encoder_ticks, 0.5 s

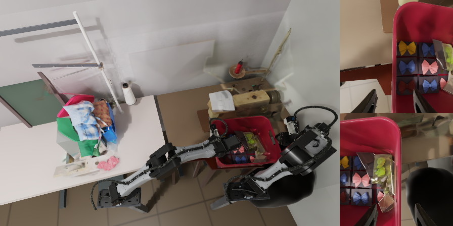R joints -57 102 60 -36 -28 -54, 254 -557 236, 50 10 -86, 2 -99 -10, 50. L joints -72 144 121 -47 -26 -73, 244 -199 217, 51 -16 -84, 4 -98 20, 50. Camera -127 42 1184, 52 0 -86, -5 -100 -3
1397,3209,2734,1639,1727,1437,50,1231,3687,3427,1512,1752,1220,50

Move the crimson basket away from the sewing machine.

1393,3214,2732,1638,1707,1431,50,1228,3699,3439,1495,1735,1216,50
